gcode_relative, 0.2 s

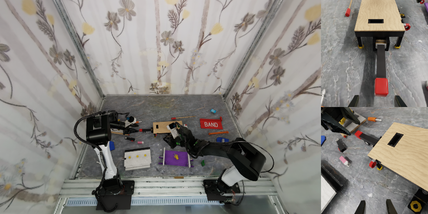R 271 12 86, 44 71 -54, 66 -67 -34, 24. L 366 223 52, 6 -88 -47, -100 -7 -1, 41. Camera -127 63 893, 64 -2 -77, -1 -100 1

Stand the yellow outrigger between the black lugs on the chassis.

T1 G91 G1 X0.0 Y0.0 Z0.0 A0.0 B0.0 C0.0 S23.7
T2 G91 G1 X0.0 Y-0.1 Z-0.5 A-0.1 B-0.3 C0.1 S41.5
